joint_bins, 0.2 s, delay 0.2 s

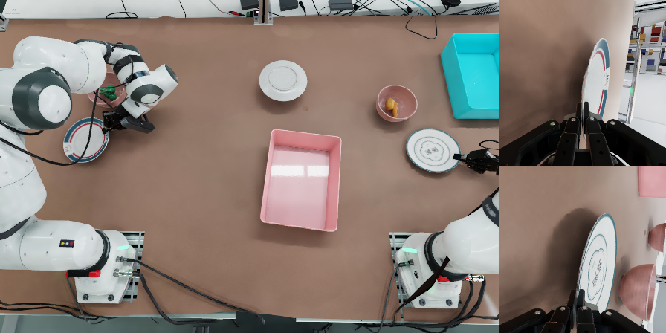R joints -4 42 -51 -137 75 86 93, 327 -685 35, 40 77 -50, 24 44 87, 6. L joints 0 40 -16 -114 51 94 107, 434 587 40, -37 80 -47, -17 44 88, 6. Camera -44 25 1046, 32 2 -95, 1 -100 -2

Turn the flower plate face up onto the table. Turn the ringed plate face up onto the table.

128 128 128 128 128 128 128 0 128 128 128 128 127 128 129 0
